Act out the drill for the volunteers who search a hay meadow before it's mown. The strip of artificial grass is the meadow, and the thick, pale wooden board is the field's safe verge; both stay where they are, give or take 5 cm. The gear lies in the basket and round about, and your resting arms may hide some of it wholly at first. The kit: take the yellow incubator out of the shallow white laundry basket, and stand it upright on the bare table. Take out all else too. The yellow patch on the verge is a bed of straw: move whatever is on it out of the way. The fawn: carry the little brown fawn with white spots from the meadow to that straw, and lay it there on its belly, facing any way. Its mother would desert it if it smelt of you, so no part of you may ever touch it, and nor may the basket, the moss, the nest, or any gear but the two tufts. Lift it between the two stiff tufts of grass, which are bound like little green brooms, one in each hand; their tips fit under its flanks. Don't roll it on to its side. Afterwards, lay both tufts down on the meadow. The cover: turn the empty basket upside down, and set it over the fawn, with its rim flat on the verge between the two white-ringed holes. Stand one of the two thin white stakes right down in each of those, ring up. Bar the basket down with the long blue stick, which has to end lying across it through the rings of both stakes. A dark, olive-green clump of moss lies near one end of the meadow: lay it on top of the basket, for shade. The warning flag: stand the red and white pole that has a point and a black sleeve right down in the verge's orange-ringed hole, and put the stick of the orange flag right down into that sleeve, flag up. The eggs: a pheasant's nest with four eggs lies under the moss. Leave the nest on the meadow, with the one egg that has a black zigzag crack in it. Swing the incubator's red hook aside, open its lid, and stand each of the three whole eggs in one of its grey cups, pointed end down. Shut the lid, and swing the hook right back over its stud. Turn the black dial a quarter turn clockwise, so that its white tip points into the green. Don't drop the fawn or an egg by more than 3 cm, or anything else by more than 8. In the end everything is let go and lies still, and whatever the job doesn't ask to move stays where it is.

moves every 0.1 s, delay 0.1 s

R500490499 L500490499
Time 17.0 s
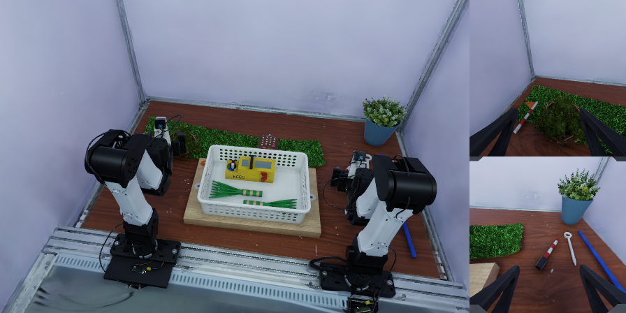C545 R611702435522528593597493479093 L449684460487503599599503513093

R500480499 L500479499
R500467498 L500464498
R500460499 L500456499
R501467497494500501500 L499465498494501500500
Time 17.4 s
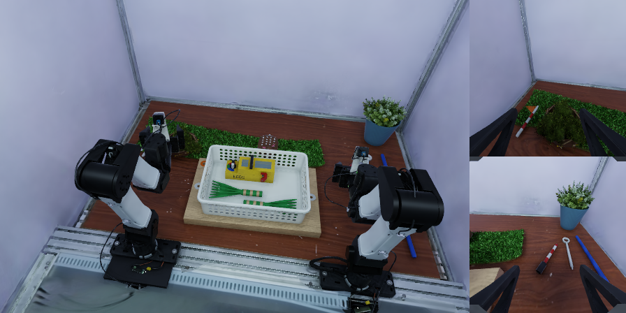C545 R611690435522522595597494478093 L449672459487498599599502513093

R501477494489500502500 L499478497487501501500
R503487491483500503500 L499494495480502502500
R504493488479499504500 L498503494476503502500
R505497486477499505500 L497511493473504501500
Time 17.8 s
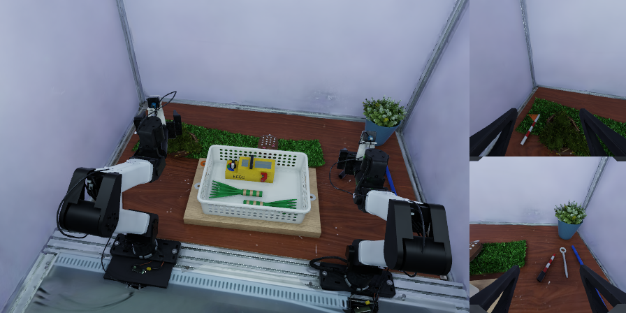C545 R612678434522527594598494479093 L448661458487505599599503512093

R504498485476499505500 L498513491472504500500
R503499483475498505500 L499513489472505500500
R503497482475498505500 L500511487473506499500
R503495481476497505500 L499509486474506499500
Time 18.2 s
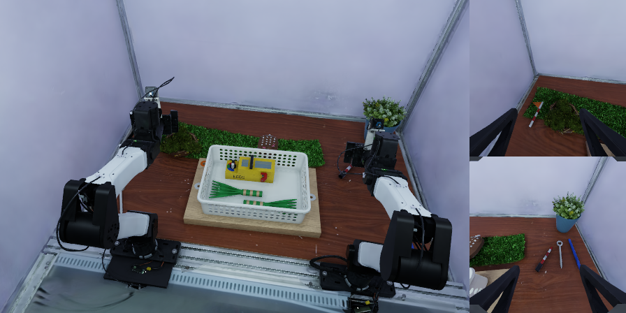C545 R615672432521545587598494479093 L446660457490528595599507509093

R502495481476497506500 L500507485474506498500
R501497481475497506500 L501507486474506498500
R500497480475497506500 L501507485474506499500
R500495479476497506500 L501507484474507499500
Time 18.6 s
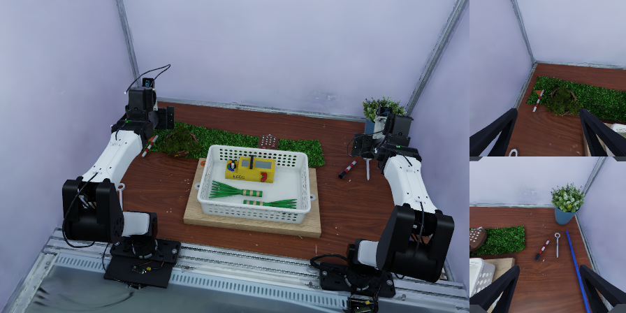C545 R617666429517561577598495482093 L445659454493549587600507504093

R501493478477497506500 L500506482475507499500
R501492478477497506500 L500505482475507499500
R500491477477497506500 L501504481476508499500
R497498480482497505500 L502505484482507499500
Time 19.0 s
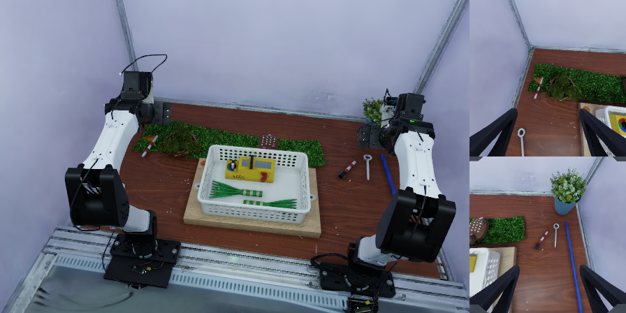C545 R619660427514575565599497483093 L444658451497567575600506499093

R497499479483498505500 L502505484483506499500
R497500479484498505500 L502504484484506499500
R499494483486498504500 L501500488485506499500
R498495486489498503500 L501499490489505499500
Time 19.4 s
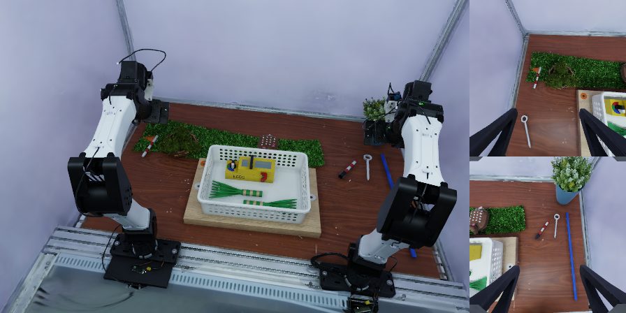C545 R620658424510583555599498484093 L443658449500577564600504494093

R497497486490498503500 L502500489489505499500
R498498486490498503500 L502499488488505499500
R499496487490499503500 L500497489487505499500
R499497489492499503500 L500498490489504499500
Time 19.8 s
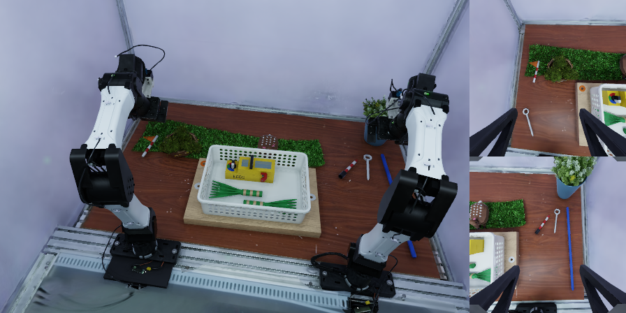C545 R620656422508587549599499485093 L443657447502583556600503491093

R497499490493499502500 L501500488488504499500
R497501491495499502500 L502500487487505498500
R497501493496499501500 L502499490490504498500
R498500494 L501500492493503498500
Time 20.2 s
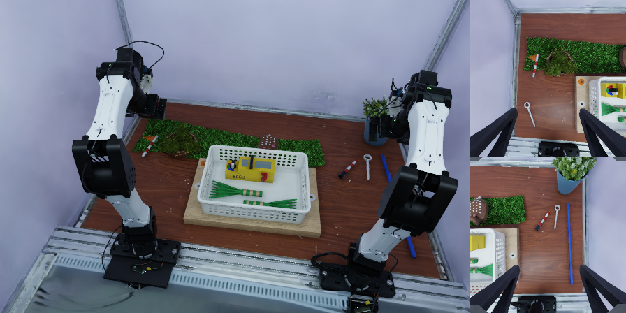C545 R620656421507589545599499486093 L442656446503588547599502489093

R498499495 L503502491496503499500
R499499496 L503500494497502499500
R499500498 L502499496
L502499497
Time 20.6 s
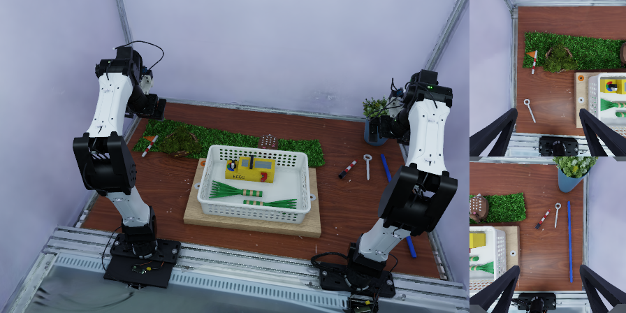C545 R619656419507590544599499486093 L442657444504590544599501488093

L502499498
hold
hold
hold
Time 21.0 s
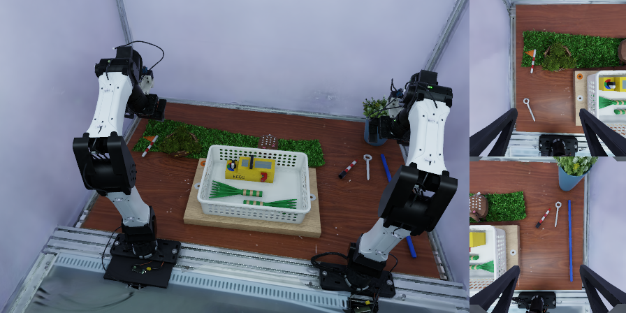C545 R619656419506590543599500486093 L443657444505590543599501487093

hold
hold
R500510507501504500460 L493510496497498499460
R498521513501508500460 L486521491493496498460
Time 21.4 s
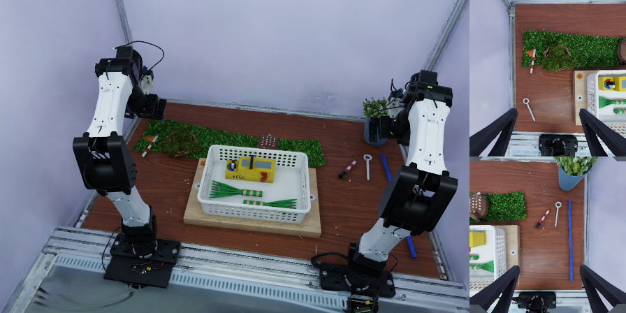C545 R619656419506590543599500486074 L443657444506590543599500487074

R497542526501515500460 L475543481485492497460
R496557535501522500475 L469561472478490496474
R499563544503527499484 L465570467475488496483
R503565549506531498500 L464571466474488496500
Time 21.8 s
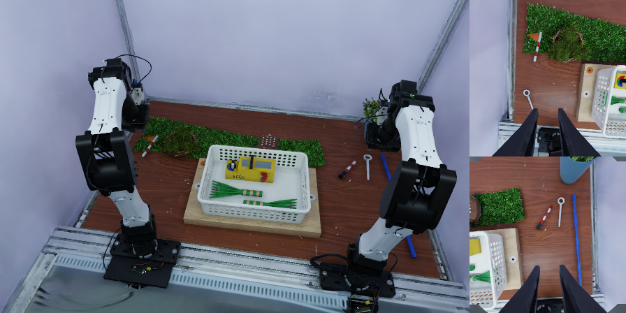C545 R615673426510592538597500475029 L432672437504596527600495500028

R504563551508533497500 L464570466474488498500
R504561552510534496500 L463568468475487500500
R505555549512533496500 L463564469476488502500
R505552545512531496500 L464560470478489503500
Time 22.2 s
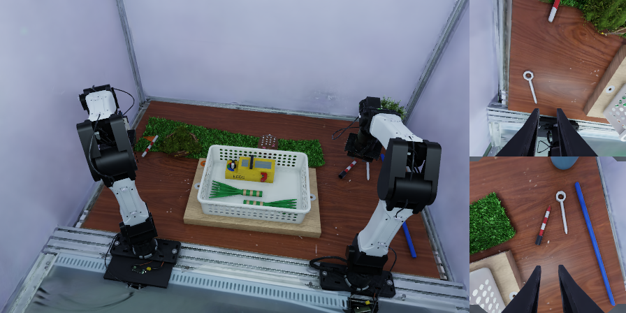C545 R613696440521592534587498451029 L421693427507600500598493518028

R506537534511525496500 L471545476483492504500
R506525526510520496500 L479533481487495504500
R507510515508514497500 L489517488492498504500
R506503507506510497500 L495509490495500503500
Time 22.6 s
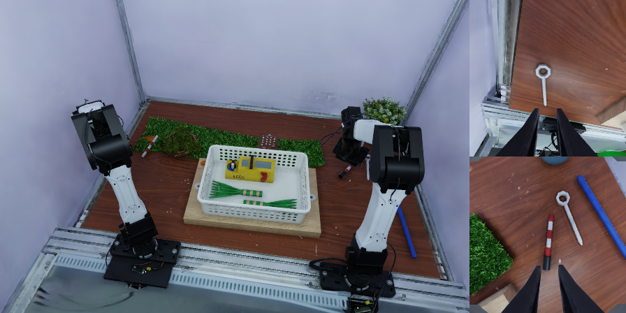C545 R613706449529589535577500436029 L413704423506599488597497526028

R506501502504507498500 L499506490495500502500
R505502500502505498500 L501505489495500501500
R504503499501504498500 L502505489495500501500
R504503498501504498500 L502505489495500501500
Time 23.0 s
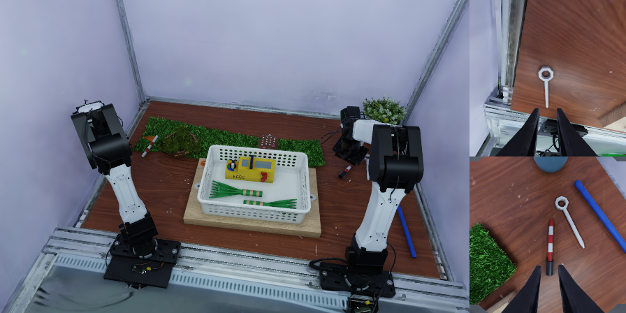C545 R614706450530588537575502434029 L412705423505599488597498526028

R503503498500503498500 L502504491496500501500
R501504497 L501502494
R500503498 L501500497
R500503498 L501500498
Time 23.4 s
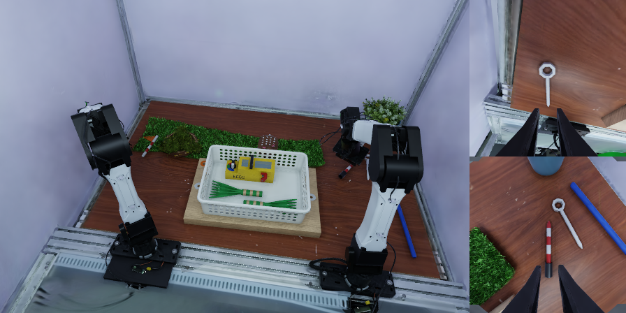C545 R615706450533587537573501432029 L412706421504599485597500526028

R500502499
hold
hold
hold
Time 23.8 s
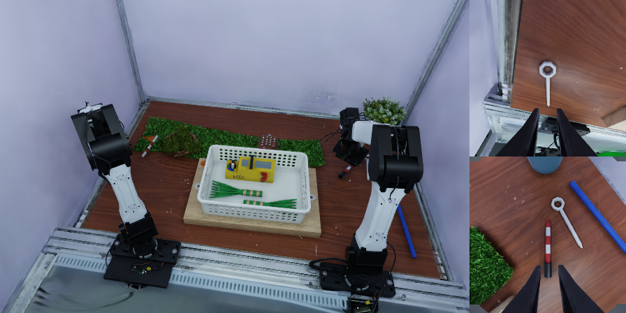C545 R615707449533587536573501431029 L412706420504599485597500526028

hold
hold
R501511502 L500510499
R502521504 L500521498500499499500
R502520504 L500519500
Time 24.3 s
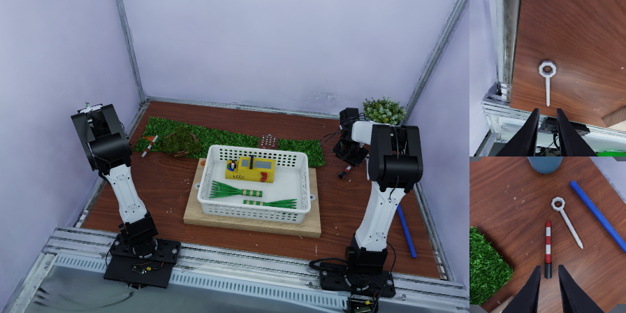C545 R615709450533587536573501431029 L413708419505598483597500526028

R503520504 L498521504
R503515507 L496521506
R503514508 L496524504
R504514507 L496522504
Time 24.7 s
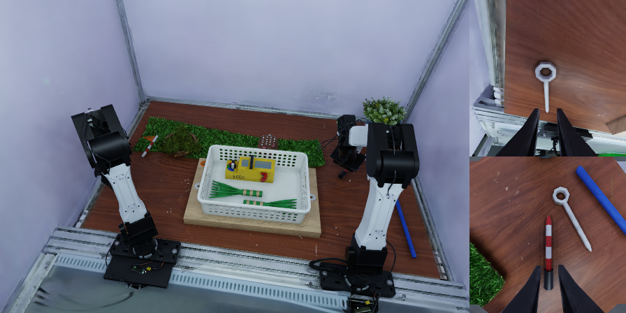C545 R615716450533588535573500432029 L414714418505598483596500526028

R504512506 L495518505
R504509505 L496515505
R504508504 L496514504
R504508504 L497514504
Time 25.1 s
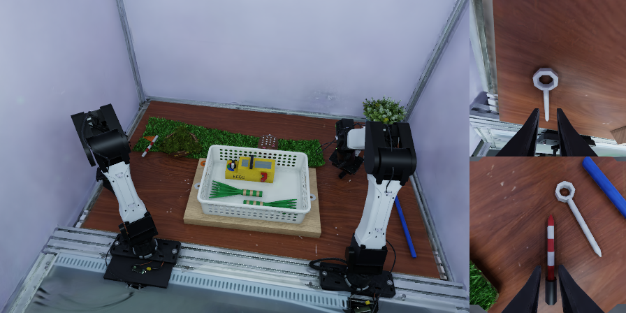C545 R615720451533587536573500431029 L413718418505599484596500527028

R504508503 L497515503
R504507503 L497514503
R504505502 L498510503
R503504501 L497507503
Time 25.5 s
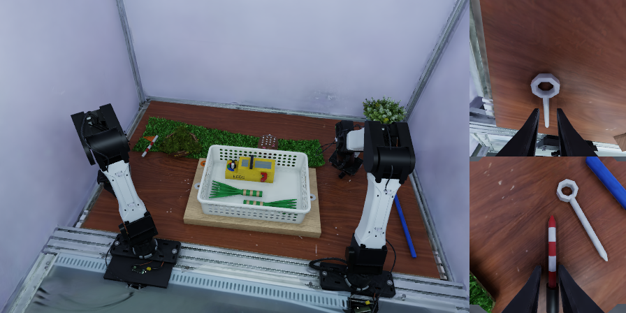C545 R616721453533587537573501431029 L413721419505599484596500527028

R503504499 L497505503
R503504498 L498505502
R503504498 L498505501
R503504498 L498505501
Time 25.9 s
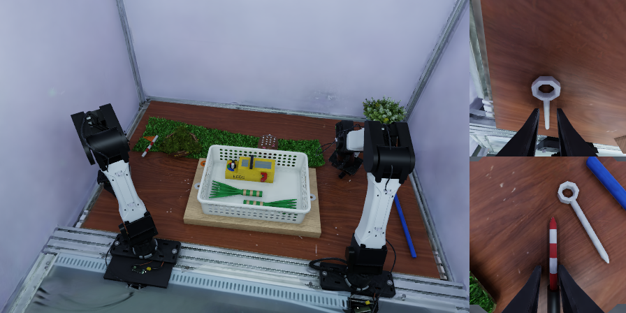C545 R616721453533587537573502431029 L413721419504599485596500527028

R502504497 L499504501
R501504497 L500503501
R500504497
R499504497
